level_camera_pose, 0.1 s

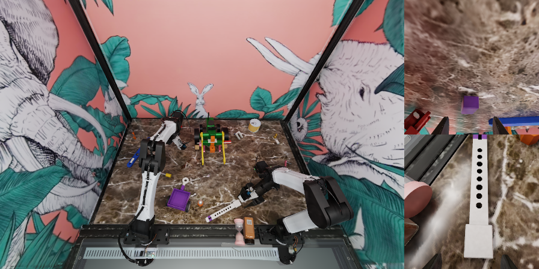R 217 843 259, -63 72 -29, -45 -3 89, 53. L -202 842 639, -37 90 24, -56 0 -83, 40. Camera 880, 1 77 63, 100 -2 0
R554711315437572471455497589053 L450710410463590524444500417040

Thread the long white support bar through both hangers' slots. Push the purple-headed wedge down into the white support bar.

R552713316436572472456497590054 L448713410464590525443500418040
